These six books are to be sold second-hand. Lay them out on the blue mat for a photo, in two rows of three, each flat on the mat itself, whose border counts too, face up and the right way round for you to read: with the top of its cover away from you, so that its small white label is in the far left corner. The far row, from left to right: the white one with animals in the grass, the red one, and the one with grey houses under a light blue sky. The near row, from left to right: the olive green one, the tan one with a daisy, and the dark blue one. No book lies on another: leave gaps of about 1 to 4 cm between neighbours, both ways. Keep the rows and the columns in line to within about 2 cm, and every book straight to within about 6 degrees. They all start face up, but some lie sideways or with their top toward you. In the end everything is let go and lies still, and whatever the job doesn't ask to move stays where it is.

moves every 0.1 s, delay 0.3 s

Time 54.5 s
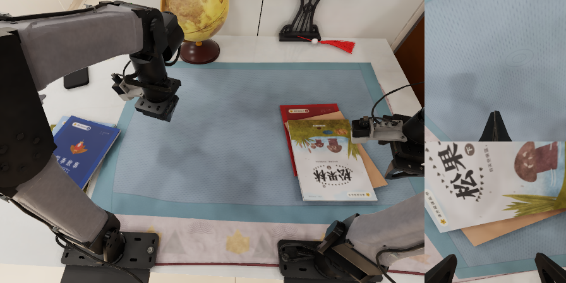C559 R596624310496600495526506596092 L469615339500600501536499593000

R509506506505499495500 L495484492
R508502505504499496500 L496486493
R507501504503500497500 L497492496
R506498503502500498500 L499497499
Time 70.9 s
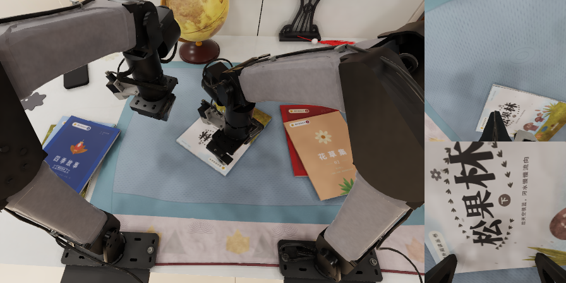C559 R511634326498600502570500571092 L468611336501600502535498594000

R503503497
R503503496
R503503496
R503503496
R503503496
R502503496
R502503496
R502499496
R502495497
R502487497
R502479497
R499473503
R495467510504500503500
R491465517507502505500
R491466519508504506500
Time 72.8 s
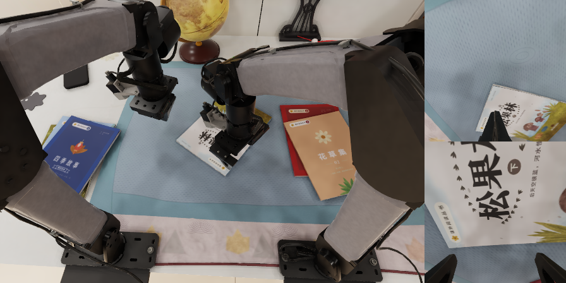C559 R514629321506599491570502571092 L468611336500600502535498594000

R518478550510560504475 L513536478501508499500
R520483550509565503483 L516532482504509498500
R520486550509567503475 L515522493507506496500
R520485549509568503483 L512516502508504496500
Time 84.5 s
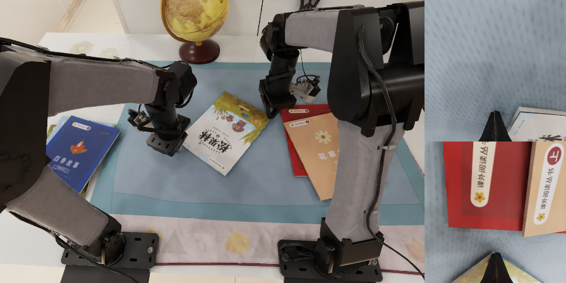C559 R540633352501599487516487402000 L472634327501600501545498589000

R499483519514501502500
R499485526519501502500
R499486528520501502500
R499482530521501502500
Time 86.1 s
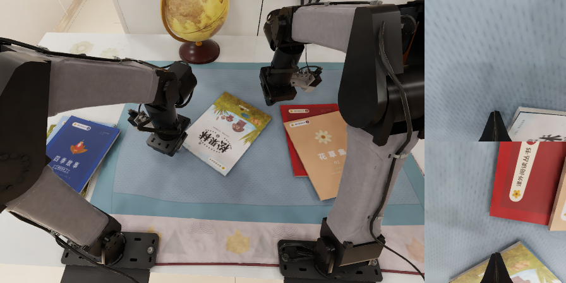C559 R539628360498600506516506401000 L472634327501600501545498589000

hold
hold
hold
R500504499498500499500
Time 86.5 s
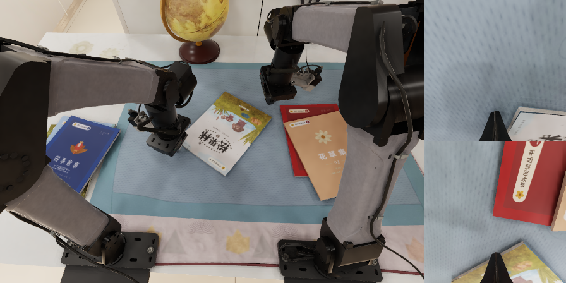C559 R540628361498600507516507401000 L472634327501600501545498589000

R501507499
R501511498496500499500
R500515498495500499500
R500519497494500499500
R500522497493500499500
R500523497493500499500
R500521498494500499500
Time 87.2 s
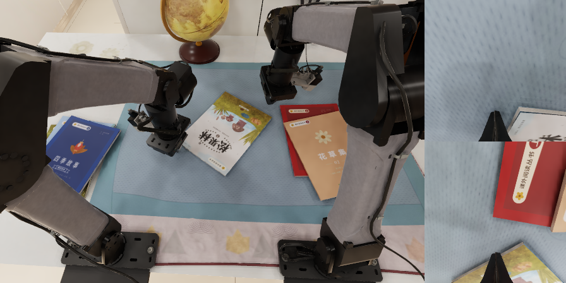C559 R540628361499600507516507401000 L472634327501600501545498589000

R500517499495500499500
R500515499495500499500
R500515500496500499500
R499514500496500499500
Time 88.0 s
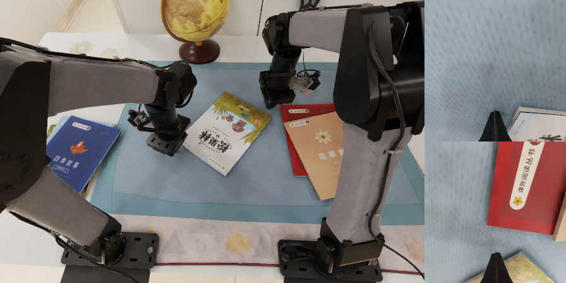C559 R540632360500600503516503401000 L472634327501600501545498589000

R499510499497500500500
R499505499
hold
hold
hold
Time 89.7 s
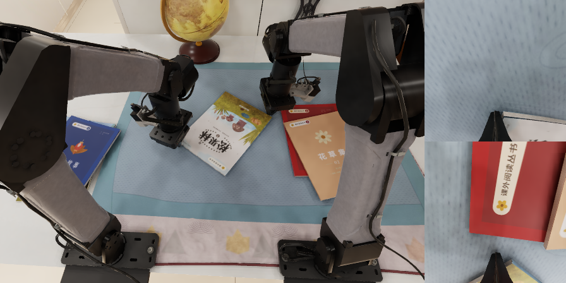C559 R541635355500600501515501401000 L472634333500600498541502591000

R498501459497497501500 L500498540504496500500
R495500459497496501500 L502498539505497499500
R492500461498495501500 L503498539504497499500
R488500462498493502500 L504498537504498499500
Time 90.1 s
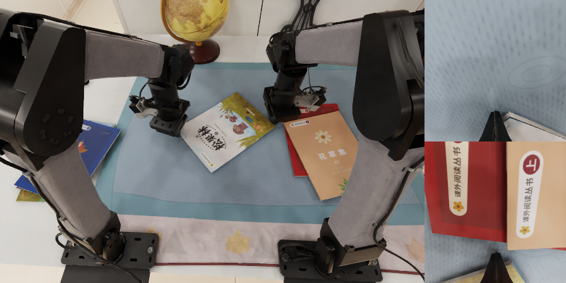C559 R542635347501600502515501401000 L472634340500600497537503593000

R486500462498492502500 L506498537504499500500
R483500463498491502500 L508498534
R482500464499491503500 L509498533
R480500465499490503500 L511499531
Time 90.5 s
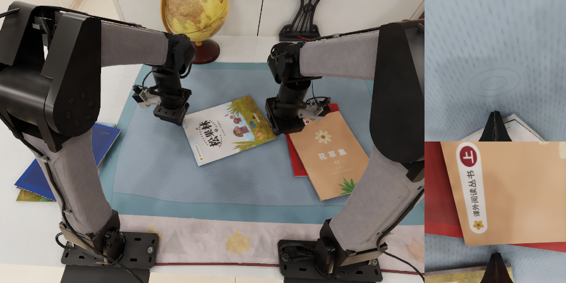C559 R542635338502600501517500402000 L473634350500600499534501594000

R479500466499489503500 L511499529501501499500
R477500468499488503500 L513499526502501499500
R476500468499487504500 L514499525503502498500
R475500470499487504500 L517499522505502497500
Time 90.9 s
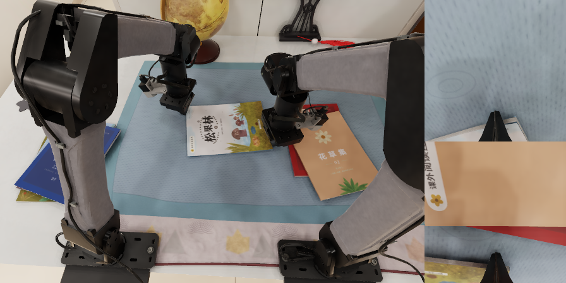C559 R539635328503600500525499403000 L476634361500600501534499594000

R474500471499487504500 L520499522506503497500
R473500472499486504500 L524498521508504496500
R472500473499486505500 L528499523510505495500
R479500478499490505500 L524499519508504495500
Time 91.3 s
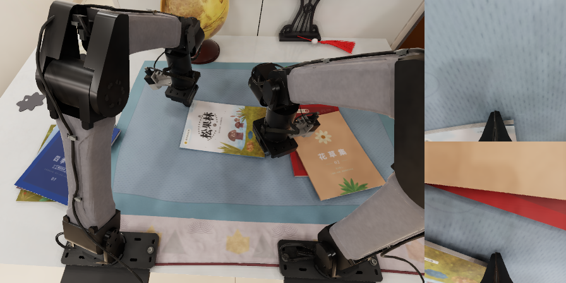C559 R533635322504600500536498407000 L479634367500600504535496594000

R480500481499490505500 L524500519508504495500
R480500483499491505500 L524500518507504495500
R479500482499490505500 L524500518507504495500
R482500485500492505500 L522500516506503495500
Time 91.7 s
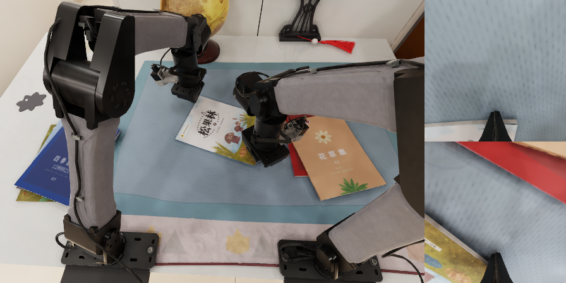C559 R528635318505600500545498411000 L483634370502600510537490592000

R484500487500493505500 L520500514506503496500
R485500488500493505500 L519500512505503496500
R484500488500493505500 L520500512505503496500
R484500488500493505500 L520500512505503496500
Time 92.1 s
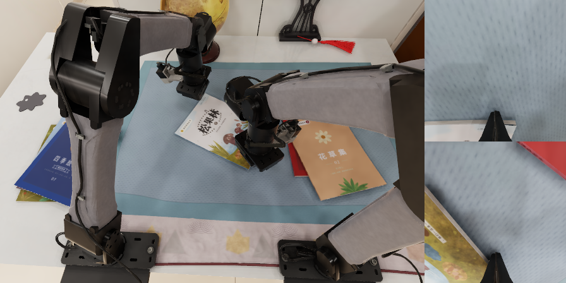C559 R524635315504600500551497414000 L487634373504599514539485591000

R486500490500494504500 L518500512505503496500
R487500491500495504500 L516501511504503496500
R488500492500495504500 L515501511504502496500
R490500494500496504500 L514501510504502496500
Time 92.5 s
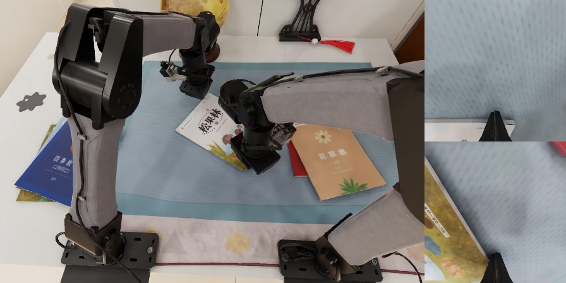C559 R521635313504600499555497416000 L490633374506598517540483590000

R491500495500497504500 L513500509503502497500
R493500495500497504500 L512500508503502497500
R493500495500497504500 L511500508503502497500
R493500495500497504500 L510500508503502497500
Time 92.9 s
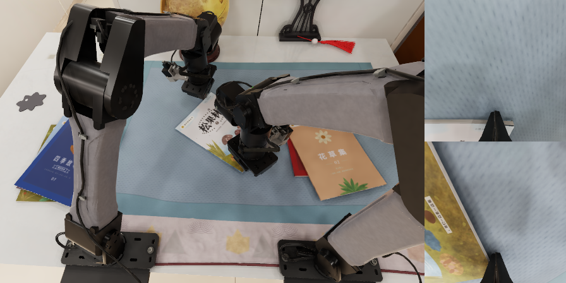C559 R520635313504600499556497417000 L491634374507598518541481589000

R493500495500497504500 L511500508503502497500
R493500495500498504500 L510500507502501498500
R494500496500498503500 L507500505
R496500497 L503499503
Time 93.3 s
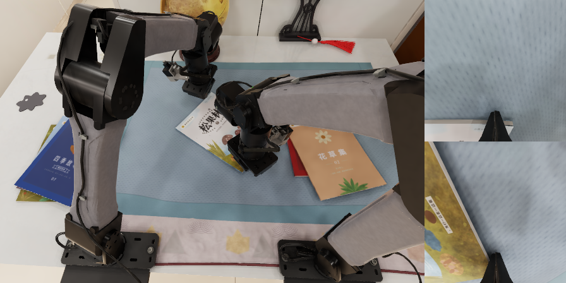C559 R520635313503600499556497418000 L492634375508598519541480589000

R498500499
hold
hold
hold
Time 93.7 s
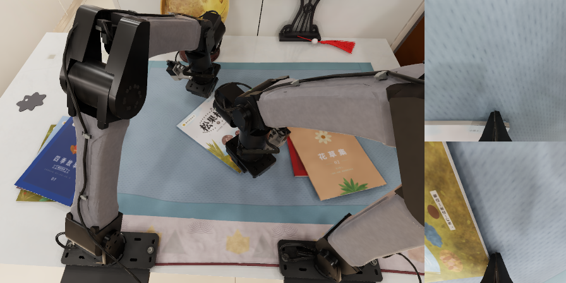C559 R518635312501600499558499418000 L494634376509598520542478588000

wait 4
L498500500
L498500500
R502494498 L497494502
R503488497 L495488503
R505473499 L493473501
R509460501 L491462496
R513454512500499498514 L486457483498501502514
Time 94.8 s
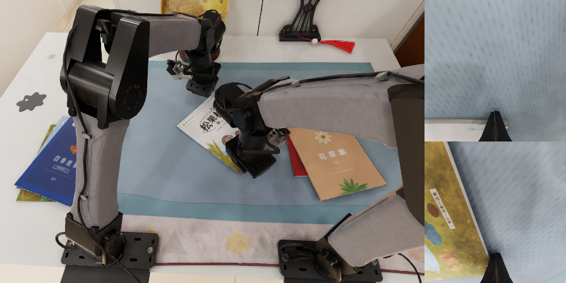C559 R518635311500600499558499419000 L494633377510597520542478588000

R517454522500498497506 L481453472497501502506
R525468535501496496527 L475460456497502502512
R530481543502494496522 L470468444497502502507
R532494550502493495540 L466481435495502503520
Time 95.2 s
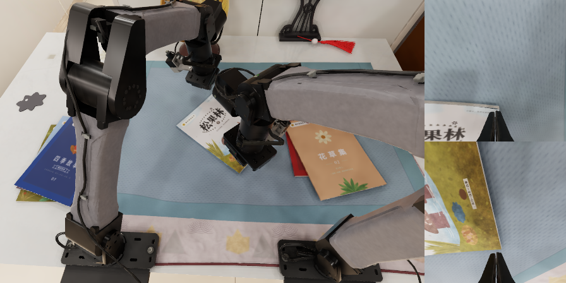C559 R516625315495600503560505420006 L494626376509598519542479588005

R530501555502491494527 L467489435495502503514
R527500560502490494540 L469492436496502502521
R525498564502490494528 L470492436497503502514
R524502559500491494523 L472487438498503501521
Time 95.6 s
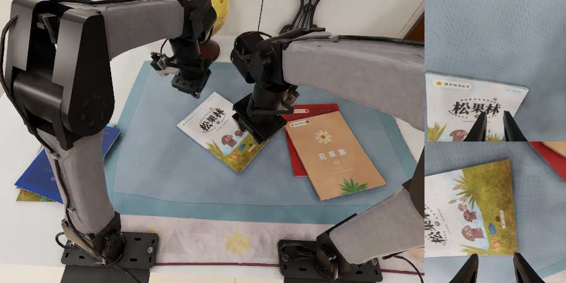C559 R523620331493599508563510423056 L485619358507599514543485589028

R524508549497493494510 L472483439498503501514
R522516529493495493505 L471481437497503502521
R520520515491496493500 L470482433495503503514
R517522504490498493500 L469484429494503504521
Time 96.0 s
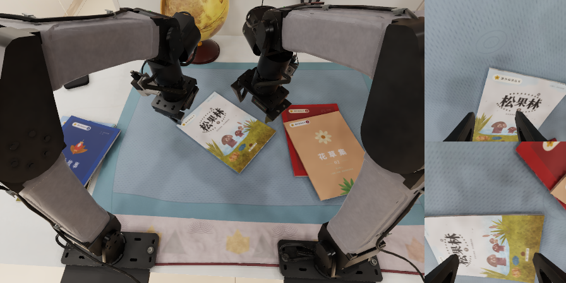C559 R527620352493599512569513429091 L476616340505599511544488589055

R516522500490500493500 L468486427492503504514
R516519499491501494500 L468488429492503504517
R516516498492502494500 L469489432492503505510
R516513499494502495500 L474494442492503505505
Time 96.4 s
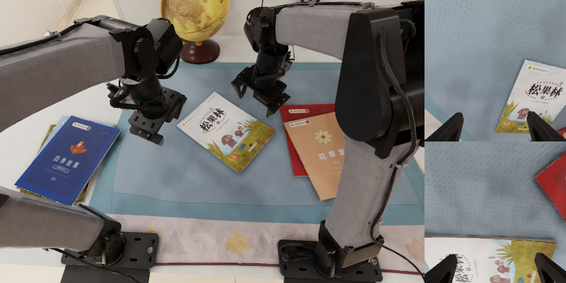C559 R528627356495600506573508432091 L469609323505599509545489588082

R515512499495502495500 L478497452492503504500
R515511500496502495500 L483502466493501504500
R515512500496502495500 L487504474494501504500
R515511500497502495500 L490504481495501503500
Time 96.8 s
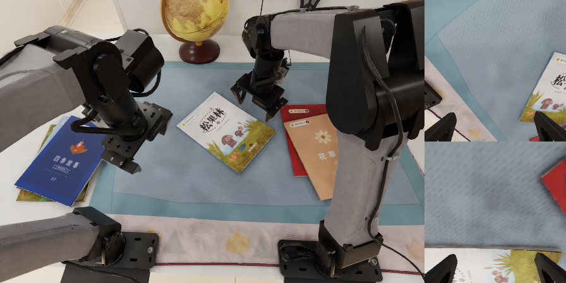C559 R528630356496600502574505432091 L462605309504600506547493588091

R515510501497503496500 L491504484497501502500
R515509501497503496500 L492504485497501502500
R515509501497503496500 L492504486497501502500
R515509500497503496500 L493503489
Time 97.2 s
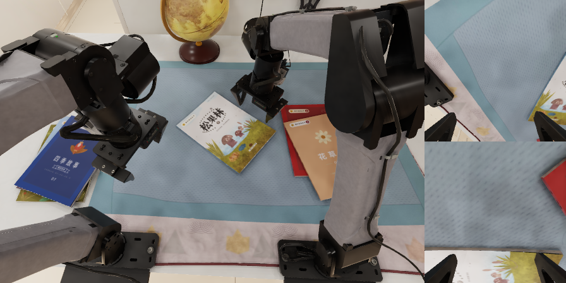C559 R528631356496600502574504433091 L461605306502600504547496588091

R515509500497503496500 L496502493
R513508500497502496500 L498501496
R509505500498501496500
R505501500499500497500
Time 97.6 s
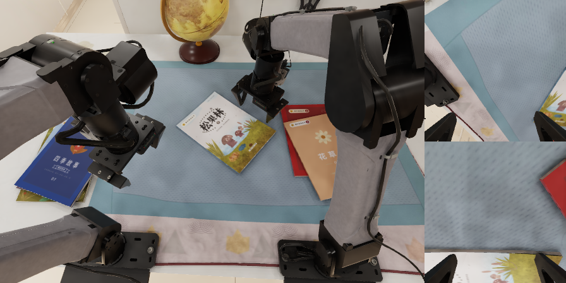C559 R529632356497600501573503432091 L459606303501600501548498588091

R503498500
R502497500
R501496500
R500497500
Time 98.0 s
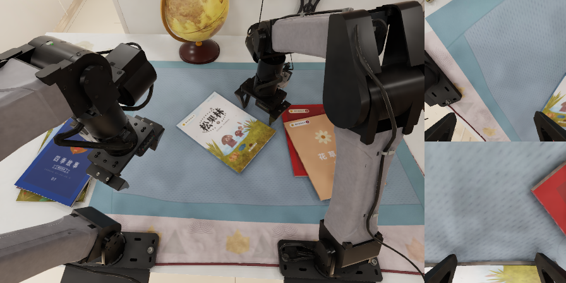C559 R531634356499600499572500431091 L459606302501600501548499588091

R500497500
R500498498
R500499498
hold
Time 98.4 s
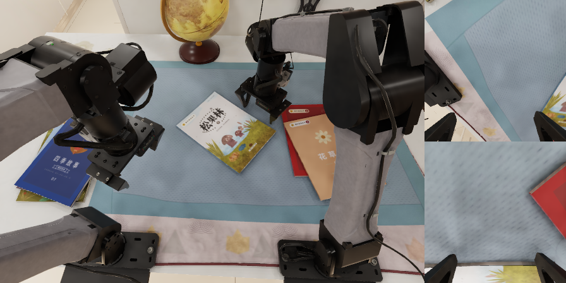C559 R532634356500600500572500431091 L459606302501600501548499588091

hold
hold
hold
hold
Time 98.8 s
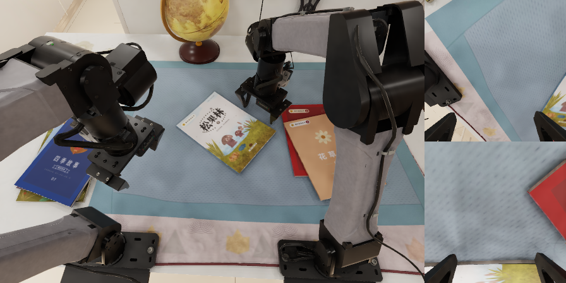C559 R532634356500600499572499431091 L459606302501600501548499588091

R500502500
R500505501
R500505500
R500505500
R500505500
R499505500
R500505500
R500505500
R500505500
R499504501
R499503501
R499502502
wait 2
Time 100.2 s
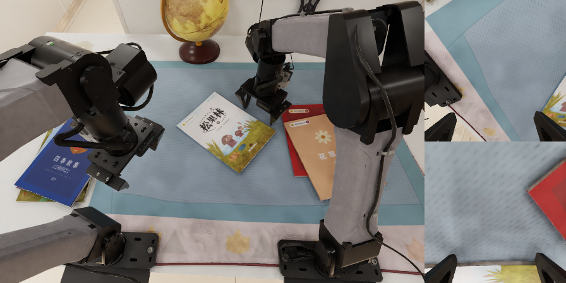C559 R532634356500600499572499431091 L459606302501600501548499588091

hold
hold
R499500498
R498500495
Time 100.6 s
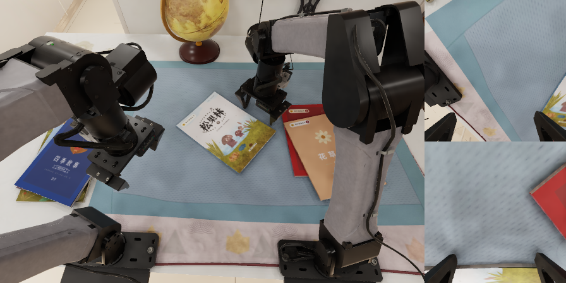C559 R532635356500600499572499431091 L459606302501600501548499588091

R497500493
R496498492
R494498490
R494498488
R493498486499502500500
R491498484
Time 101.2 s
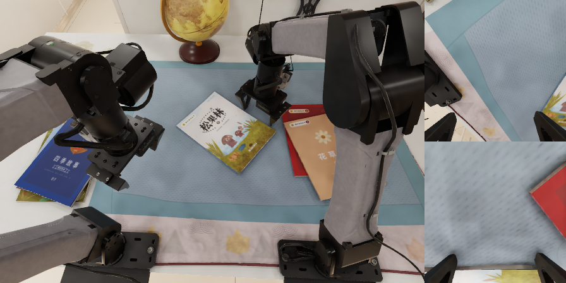C559 R532635356500600500572500431091 L459606302501600501548499588091

R489498480498503500500
R487498477498504500500
R484498473497506501500
R481498470497507502500
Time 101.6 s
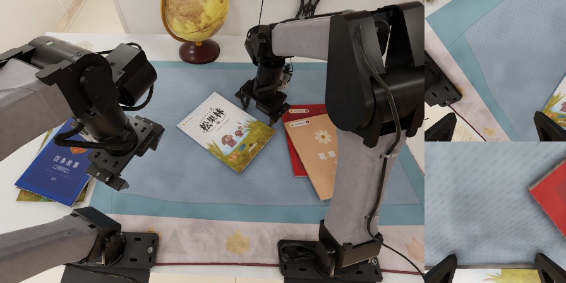C559 R531635355501600502572501431091 L459606302501600501548499588091

R478498467497508502500
R500500500500500500500
R500500500
R501500503
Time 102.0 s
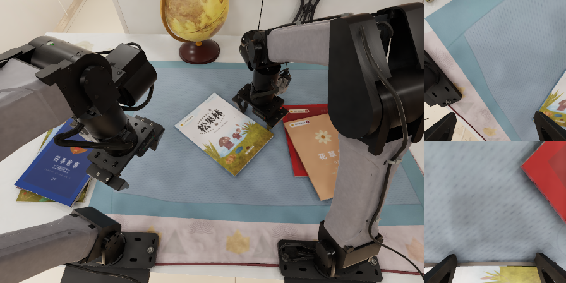C559 R530635351503600503570500429091 L459606302501600501548499588091

R499500502
R498500502
R500496503
R502492504
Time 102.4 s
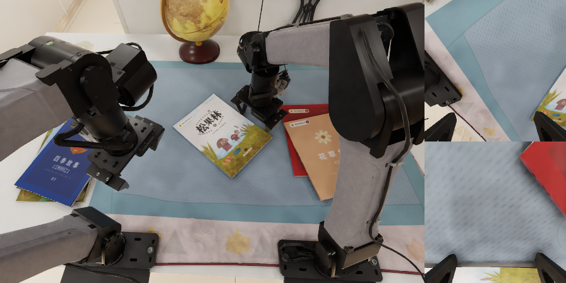C559 R529635350503600503570500429091 L459606302501600501548499588091

R503485504
R504478503
R502476500
R501477496
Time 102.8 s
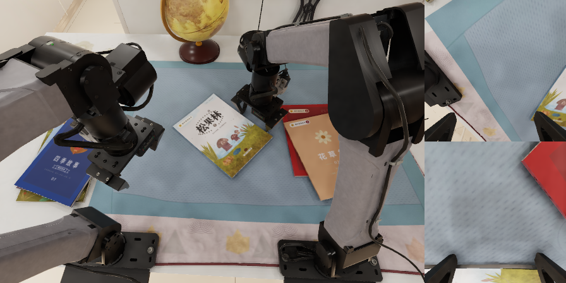C559 R530635352503600504570501429091 L459606302501600501548499588091

R500479494
R500479494
R498479496500501502500
R497480497500502503500
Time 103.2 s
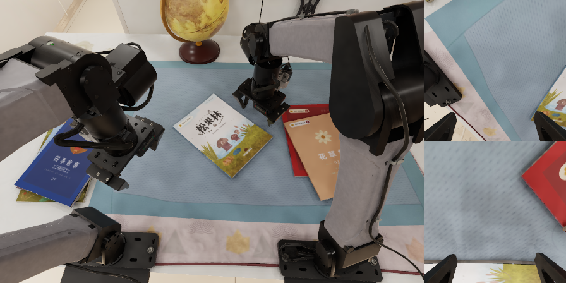C559 R530632353503600503571500429091 L459606302501600501548499588091

R495482499500502504500
R493483501500503505500
R494489501499503504500
R495496499497503503500
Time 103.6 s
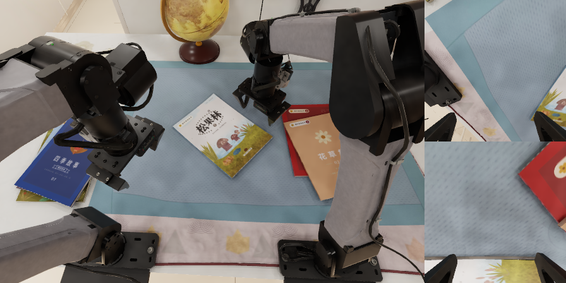C559 R530630353502600503571500429091 L459606302501600501548499588091

R497503497496503502500
R498508496495503501500
R499506496496503501500
R499504497498503501500
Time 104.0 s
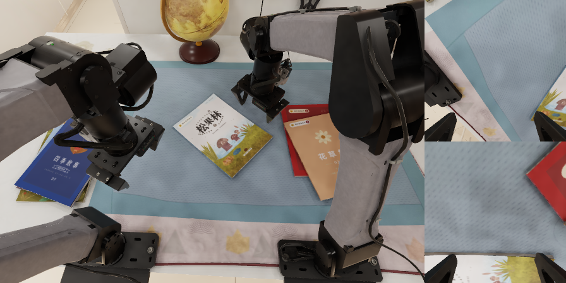C559 R529630354500600503571502429091 L459606302501600501548499588091

R499500498499503502500
R498499498500503502500
R498499498500503502500
R498499498500503501500
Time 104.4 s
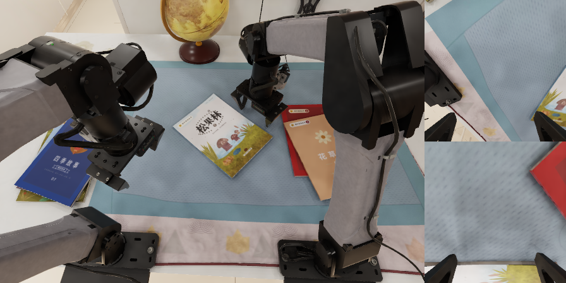C559 R529633354501600500570499429091 L459606302501600501548499588091

R498499499500503501500
R498499499500503501500
R498499499
R498499499
R499499499
hold
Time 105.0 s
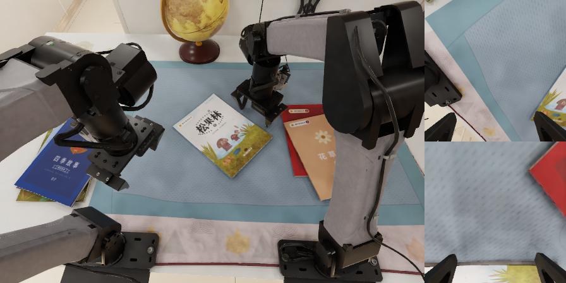C559 R529633353500600500569500428091 L459606302501600501548499588091

hold
R499498501
R499498501
R500498501
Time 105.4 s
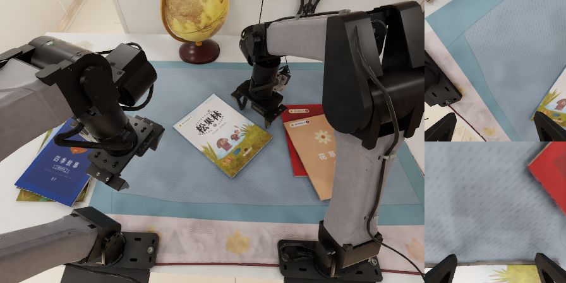C559 R529634353500600499568499427091 L459606302501600501548499588091

R499498501
R499500500
R500503501
R500503500
R500502500
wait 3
R498501498
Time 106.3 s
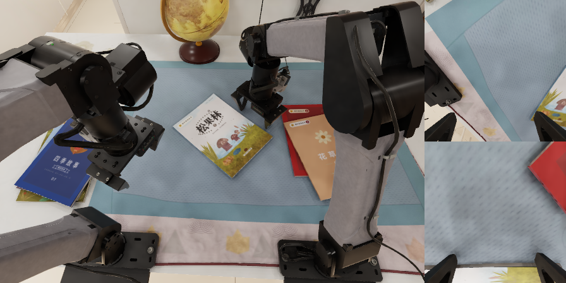C559 R528634353500600500568500427091 L459606302501600501548499588091

R497501496
R496501494
R495499494
R493498493
R491498491
R489498489
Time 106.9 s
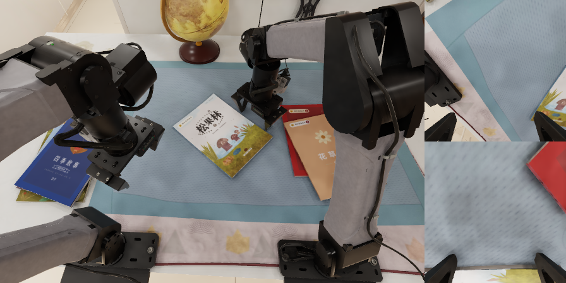C559 R529635352500600499568499427091 L459606302501600501548499588091

R489498488
R488498486499500500500
R486498483
R483498479499502501500
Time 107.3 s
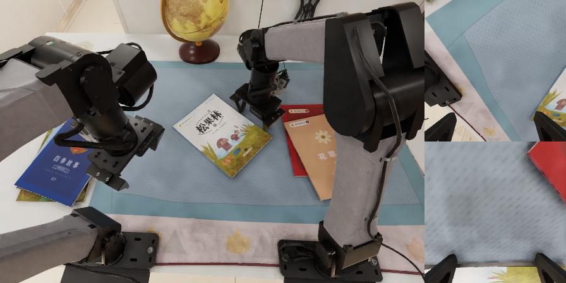C559 R527635351500600500568500426091 L459606302501600501548499588091

R481498476499502501500
R479498473498504501500
R478498473498504501500
R477498472498505502500
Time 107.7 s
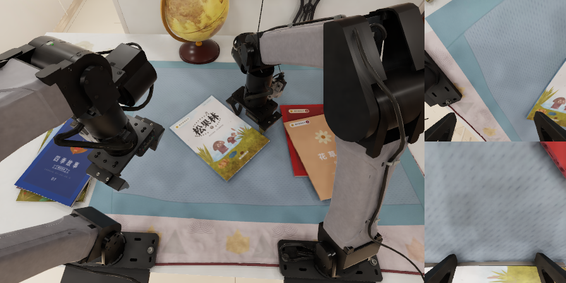C559 R524635348501600501567500426091 L459606302501600501548499588091

R476498471498506502500
R476498470498507502500
R475498470499508502500
R475498470498508502500
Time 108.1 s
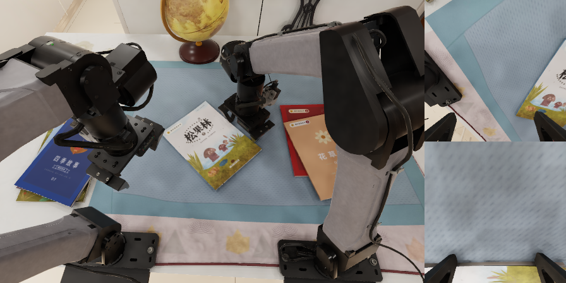C559 R518635341501600501564500423091 L459606302501600501548499588091

R475498470498509502500
R477498473498509502500
R480498475499509501500
R482498478499508501500
